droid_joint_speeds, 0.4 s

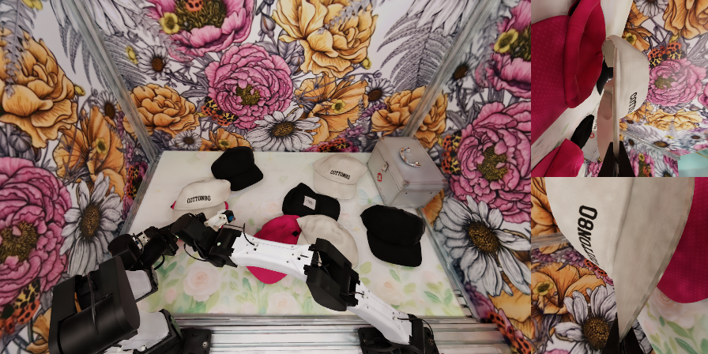R joints 69 144 125 -17 28 115, 310 288 132, 69 50 -52, -48 -23 -85, 4. L joints 31 84 11 52 52 -98, 315 340 114, 90 -37 -22, 34 30 89, 3. Camera -61 58 795, 64 -1 -76, -1 -100 0

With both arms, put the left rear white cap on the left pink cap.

[0.00, 0.00, 0.00, -0.01, 0.00, 0.00, 1.00, -0.01, 0.03, -0.03, 0.08, -0.02, -0.04, 1.00]
